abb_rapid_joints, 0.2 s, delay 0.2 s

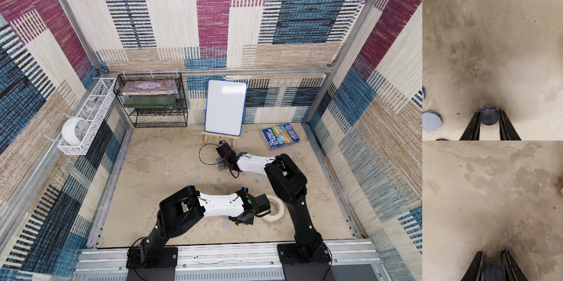R joints 37 127 86 -14 13 19, 448 -12 14, 55 15 -82, 26 -97 0, 20. L joints -72 119 80 -45 -10 -57, 150 -68 15, 18 -5 -98, -25 -97 1, 23. Camera -120 55 908, 63 0 -78, -3 -100 -2
T_ROB_R: MoveAbsJ [37.3,127.3,85.6,-14.4,13.0,18.7], vmax, fine, tool0;
T_ROB_R: g_MoveTo 20.3;
T_ROB_L: MoveAbsJ [-72.2,118.6,80.1,-44.9,-9.9,-57.4], vmax, fine, tool0;
T_ROB_L: g_MoveTo 22.7;

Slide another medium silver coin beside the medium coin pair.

T_ROB_R: g_MoveTo 19.3;
T_ROB_L: MoveAbsJ [-71.9,114.0,79.6,-44.7,-9.8,-57.2], vmax, fine, tool0;
T_ROB_L: g_MoveTo 32.9;
